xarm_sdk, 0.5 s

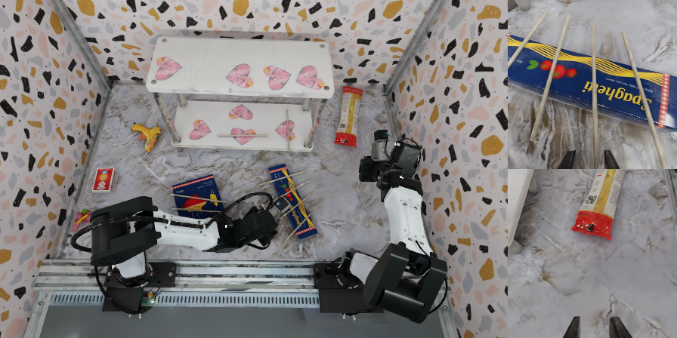R 316 -372 147, 70 2 -72, 2 -100 0, 23. L 160 -88 68, 48 -58 -66, -78 -63 -1, 23. Camera -125 -13 946, 46 -1 -89, 0 -100 1
right.set_servo_cartesian([315.9, -372.4, 147.4, 179.9, -44.2, 1.4])
right.set_gripper_position(205)
left.set_servo_cartesian([160.2, -88.0, 68.3, -179.5, -49.0, -51.5])
left.set_gripper_position(202)

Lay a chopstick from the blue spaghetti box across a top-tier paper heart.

right.set_servo_cartesian([316.0, -372.4, 147.7, 180.0, -44.2, 1.4])
right.set_gripper_position(213)
left.set_servo_cartesian([161.7, -97.9, 43.6, -179.9, -49.7, -51.0])
left.set_gripper_position(211)
